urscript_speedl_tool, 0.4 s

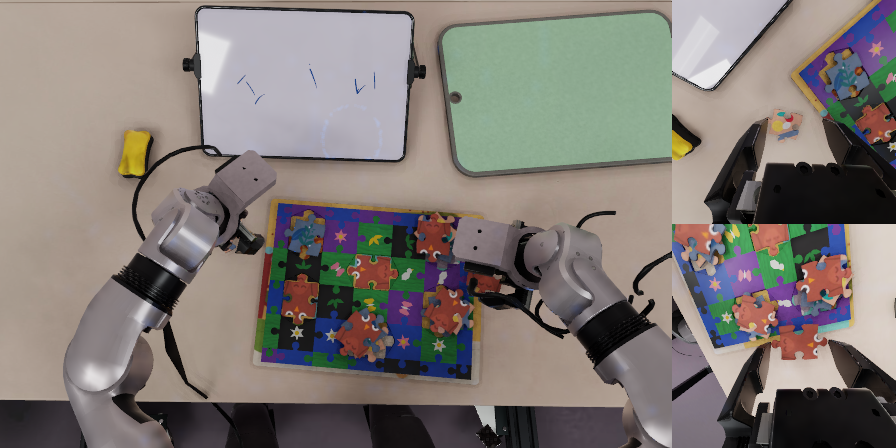R 191 812 140, -29 96 6, 26 2 96, 67. L -132 814 206, 20 96 20, 70 1 -72, 66. Camera 859, -1 97 24, 100 1 0

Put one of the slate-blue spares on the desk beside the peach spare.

speedl(in_tool([0.000, 0.000, 0.000, 0.00, 0.00, 0.00]), a=5) # right
rq_move(75) # right
speedl(in_tool([0.048, 0.078, 0.027, 0.21, 0.00, -0.62]), a=5) # left
rq_move(61) # left
